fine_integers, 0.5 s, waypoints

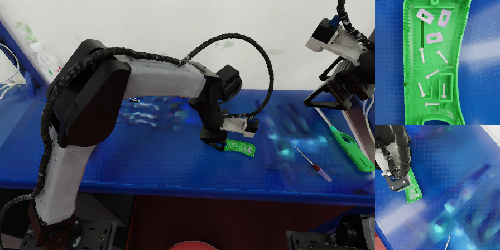R 269 -240 240, 32 45 -83, 82 -58 0, 93. L 274 -61 16, -8 -32 -94, -98 20 2, 42. Camera -79 7 555, 61 6 -79, 6 -100 -3
26922,-24038,24003,-24663,-12769,-7448,9320,27433,-6063,1598,18121,-22075,2916,4250

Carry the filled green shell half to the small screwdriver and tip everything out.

26927,-24044,24004,-24661,-12784,-7452,9320,27361,-6001,1468,18126,-22162,2801,6604
